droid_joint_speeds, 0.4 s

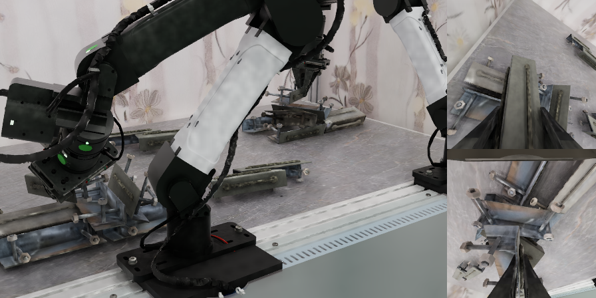R joints 4 127 114 -75 -7 59, 440 -272 110, 4 11 -99, -84 -54 -10, 9. L joints 72 55 27 -48 45 43, 158 428 103, 74 -2 -67, 27 -90 33, 56. Camera -628 649 401, 80 -51 -30, -54 -84 0

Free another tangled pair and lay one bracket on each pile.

[0.00, 0.00, -0.08, 0.07, 0.00, 0.00, 1.00, 0.00, 0.05, -0.06, 0.11, -0.01, 0.02, 0.84]
